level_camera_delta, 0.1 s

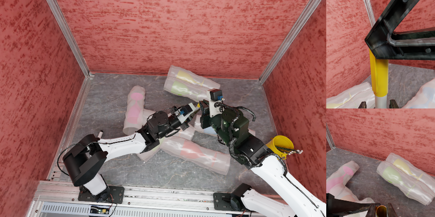R 154 592 397, -35 26 90, 93 0 37, 13. L 136 661 418, 83 -4 56, 55 26 -79, 26. Camera 941, 0 85 53, 100 0 0

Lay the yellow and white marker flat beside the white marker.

R500500500500500500487 L505501501499500499499
